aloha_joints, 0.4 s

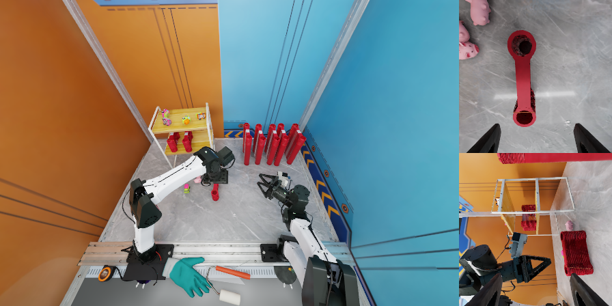R joints -10 56 12 39 -57 87, 277 -213 189, 69 72 -5, -5 -3 -100, 69. L joints -48 116 111 -77 -6 -46, 293 1 152, 18 -4 -98, -3 -100 3, 70. Camera -54 -62 794, 64 0 -77, 0 -100 0
[-0.842, 2.029, 1.943, -1.335, -0.109, -0.805, 0.76, -0.182, 0.984, 0.208, 0.676, -0.990, 1.511, 0.75]

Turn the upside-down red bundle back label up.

[-0.842, 2.033, 1.943, -1.380, -0.122, -0.836, 0.76, -0.194, 0.987, 0.193, 0.783, -1.040, 1.578, 0.75]
